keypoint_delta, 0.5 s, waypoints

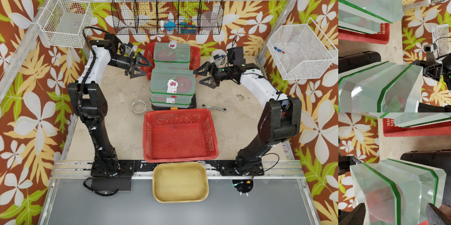R 134 659 564, -83 49 27, 50 87 -4, 74. L -114 630 591, 88 46 7, 46 -88 -7, 73. Camera 887, -1 87 49, 100 1 0

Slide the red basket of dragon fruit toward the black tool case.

R513488498500501497494494498 L486497502502500500494506496
